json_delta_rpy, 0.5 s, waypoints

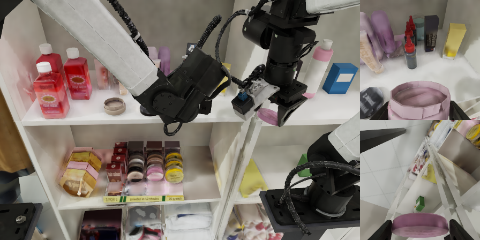R 190 -261 95, 6 -9 -99, 87 49 0, 66. L 285 -91 98, 90 -21 -37, -23 -97 -1, 63. Camera -256 4 421, 79 -11 -60, -10 -99 5

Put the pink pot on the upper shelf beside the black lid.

{"right": {"position": {"x": 18.6, "y": -20.3, "z": -12.0}, "rotation": {"roll": -8.5, "pitch": -4.0, "yaw": 10.9}, "grip": 0.67}, "left": {"position": {"x": 56.7, "y": -0.8, "z": -43.2}, "rotation": {"roll": 2.0, "pitch": 6.7, "yaw": 5.0}, "grip": 0.63}}
